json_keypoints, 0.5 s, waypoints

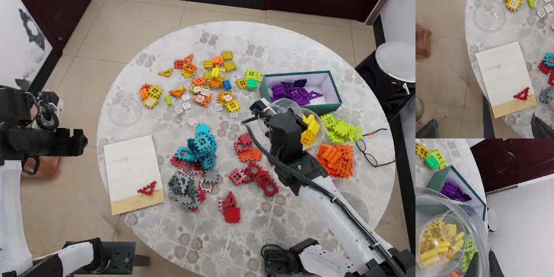R 385 -257 290, 89 -33 -33, 16 -45 88, 8. L 272 346 314, 45 -2 -89, -1 -100 2, 92. Camera -17 -10 927, 44 -2 -90, 1 -100 2
{"right": {"points": [278.8, -218.2, 329.6, 383.0, -251.1, 278.2, 387.4, -263.8, 302.8]}, "left": {"points": [217.7, 348.9, 420.6, 271.5, 290.6, 314.6, 272.3, 402.3, 312.5]}}

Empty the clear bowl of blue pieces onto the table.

{"right": {"points": [256.9, -290.0, 346.8, 355.3, -319.5, 284.0, 358.7, -332.6, 298.8]}, "left": {"points": [217.5, 348.9, 420.5, 271.5, 290.6, 314.6, 272.4, 402.3, 312.6]}}
